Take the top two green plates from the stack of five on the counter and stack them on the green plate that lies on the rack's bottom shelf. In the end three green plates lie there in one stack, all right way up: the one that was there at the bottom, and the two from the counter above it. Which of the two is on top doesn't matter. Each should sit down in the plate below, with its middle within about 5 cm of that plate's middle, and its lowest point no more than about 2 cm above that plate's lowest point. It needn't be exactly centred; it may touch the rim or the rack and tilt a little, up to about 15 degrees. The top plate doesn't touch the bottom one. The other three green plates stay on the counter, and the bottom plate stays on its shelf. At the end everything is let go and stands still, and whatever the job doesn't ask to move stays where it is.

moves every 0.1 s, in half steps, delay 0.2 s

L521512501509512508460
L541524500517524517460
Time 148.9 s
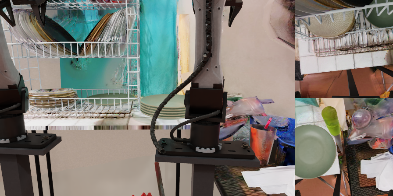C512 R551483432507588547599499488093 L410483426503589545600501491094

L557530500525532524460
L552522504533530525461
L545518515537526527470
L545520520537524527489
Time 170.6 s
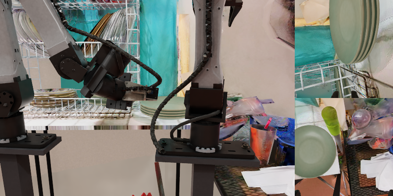C512 R551483432507588547599499488093 L491538415544535582486594468015

L517520492507514502500
L511520507504510505500
L507522515502508506500
L504522517502506509500
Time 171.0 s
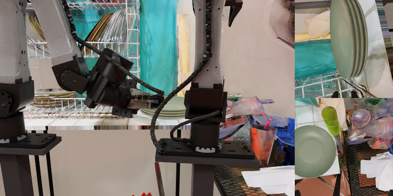C512 R551483432507588547599499488093 L497540411552531580485595473015

L504520517502506509500
L505518516502506509500
L507516515501504507500
L509518514501504507500
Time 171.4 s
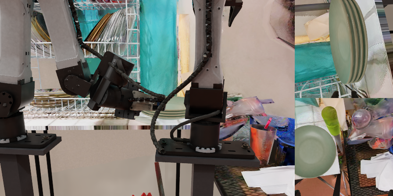C512 R551483432507588547599499488093 L498542413553530579484595474015

L503518510501504507500
L498518507501504507500
L495516504501504507500
L494514502499504508500
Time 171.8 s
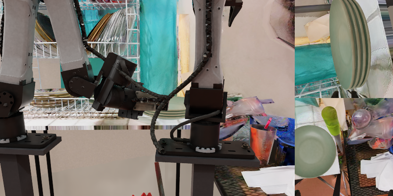C512 R551483432507588547599499488093 L500542415554530579485595474015

L493516503500504510500
L490518503500504510500
L490516503500502510500
L490514500501502507500
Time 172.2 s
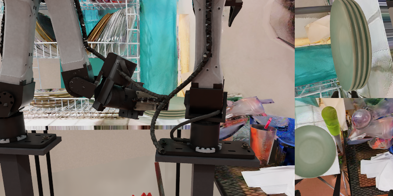C512 R551483432507588547599499488093 L501542415554530579484595475015

L492512499499502506500
L490512500
L493508501
L497504500
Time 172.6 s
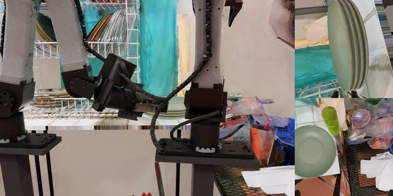C512 R551483432507588547599499488093 L500543415555531578482595475015

hold
hold
hold
L509506514
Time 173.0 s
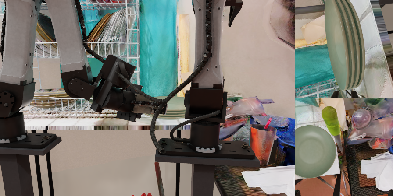C512 R551483432507588547599499488093 L500544415554532578480595475015

L515510524
L521512532
L526498523
L534488516501502492500
L533486515501502492500
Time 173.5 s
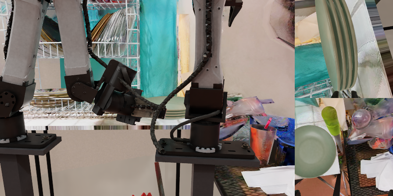C512 R551483432507588547599499488093 L499549419552534578478594474015

L528492516502502493500
L523492512
L522492511
L523488512
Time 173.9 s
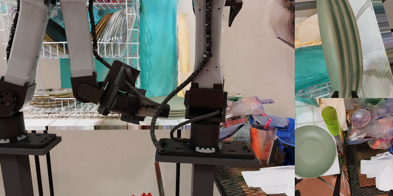C512 R551483432507588547599499488093 L502549421553533578479594474015

L524488514501500494500
L521490514
L520492512
L516494507
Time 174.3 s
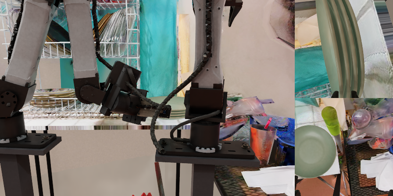C512 R551483432507588547599499488093 L503549423553533578479594474015

L515494506
L514492504
L514492504
L513492503
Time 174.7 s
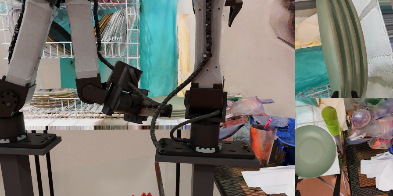C512 R551483432507588547599499488093 L504549423553533578480594474015

L513492503
L510492502
L506496501
hold
hold
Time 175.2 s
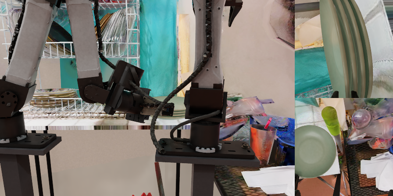C512 R551483432507588547599499488093 L505548424553532578481595474015

hold
hold
hold
hold
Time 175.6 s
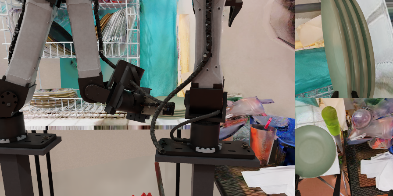C512 R551483432507588547599499488093 L505548424553532578481595475015

L498500501
L500498503
L501498504
L502494506
L505494506
L506496508
L508500509
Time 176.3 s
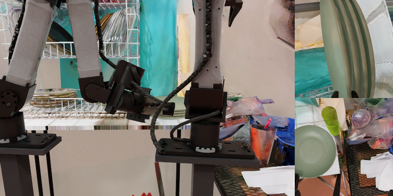C512 R551483432507588547599499488093 L505548424553532578481595474015

L507502512
L508502509
L504500505
hold
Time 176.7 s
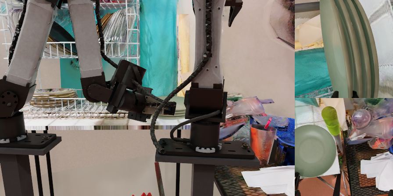C512 R551483432507588547599499488093 L506548426553532579480595474015

hold
hold
L503500500502502499485
L503500500502502499485
hold
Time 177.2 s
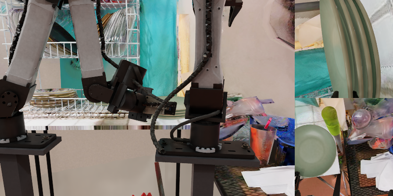C512 R551483432507588547599499488093 L507549426553532578480595474009

L500496500
hold
hold
L495472491497500500498
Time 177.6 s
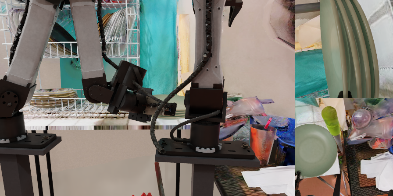C512 R551483432507588547599499488093 L507549426553532578480595475003

L492450483
L485432469491500505498
L480422457488498504498
L483448463490496503498
L486478480493494503498
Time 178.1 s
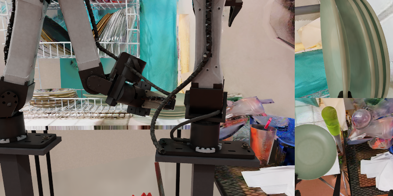C512 R551483432507588547599499488093 L506542424554535577478594473003

L489498499495490504498
L493492503499490498498
L498480504501492494498
L502474506502492490498
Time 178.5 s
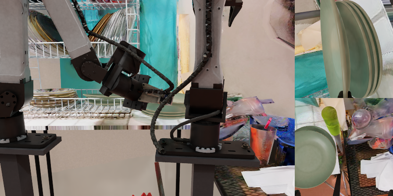C512 R551483432507588547599499488093 L504541419554541574472591470003

L504472505502492490498
L507474505502494490498
L504478502501496492498
L502486499
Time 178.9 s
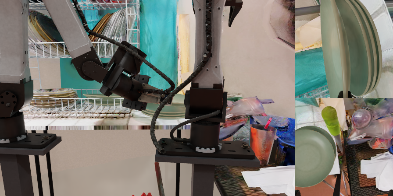C512 R551483432507588547599499488093 L504540420551541576474591469003

L500494497
hold
L500504497
L502504499
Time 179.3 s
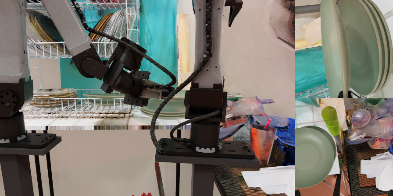C512 R551483432507588547599499488093 L504537421552538577478592469003

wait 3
L483480475491498508498
L465456451480494514498
L444446440480488514498
L426456444482482512498
L404494454485478523498
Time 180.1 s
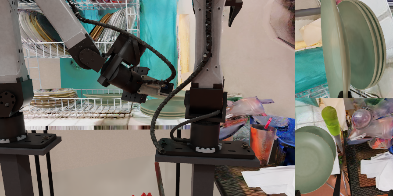C512 R551483432507588547599499488093 L503532415552542574477591465003

L385524467487476529498
L380522476492474525498
L381512483497472518498
L408510495501476514498
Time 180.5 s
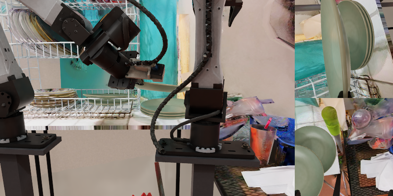C512 R551483432507588547599499488093 L494525406547550572477586455003

L406512504503476513498
L398510511506474513498
L384506509504474512498
L402510512506478513498
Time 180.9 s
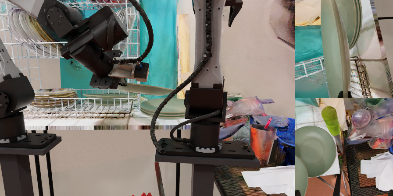C512 R551483432507588547599499488093 L482525402540554574479584450003

L396516525508476517498
L391522537511476520498
L378520543511474520498
L402514535511480520498
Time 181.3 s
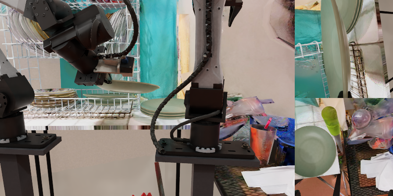C512 R551483432507588547599499488093 L472524402535555576486583446003

L411512552511478520498
L414514565512478521498
L406516578510476522498
L433516551508488522498
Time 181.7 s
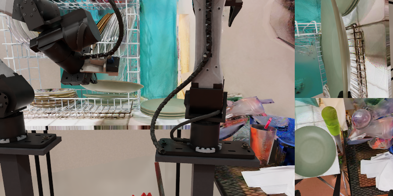C512 R551483432507588547599499488093 L461524407527555579492583444003

L458518552503494523498
L472522561500496523498
L469526579498490520498
L487526583499492518498
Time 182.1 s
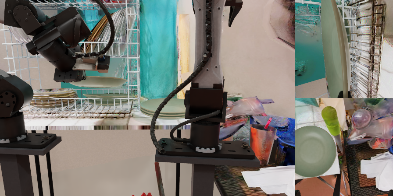C512 R551483432507588547599499488093 L450523418516553583498585447003

L511524584500498513498
L526524582500500510498
L534532580502498506498
L541532580504498502498
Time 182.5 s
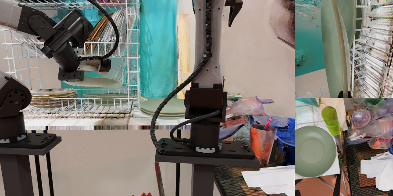C512 R551483432507588547599499488093 L446525431502554584499584446003

L539524571507498497498
L540522565511498494498
L539514558512498493498
L540516553512500493498
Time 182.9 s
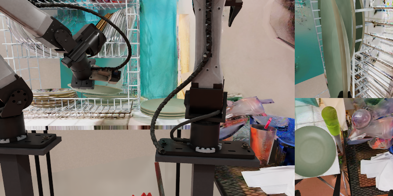C512 R551483432507588547599499488093 L450533442496556583497583444003

L530508543511500494498
L523504538511498494498
L519502533509498495498
L517506530507498499498
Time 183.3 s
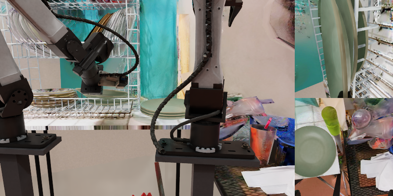C512 R551483432507588547599499488093 L455537447497553584499584447003

L511508527
L509508524
L505508522
L505508522506498501498
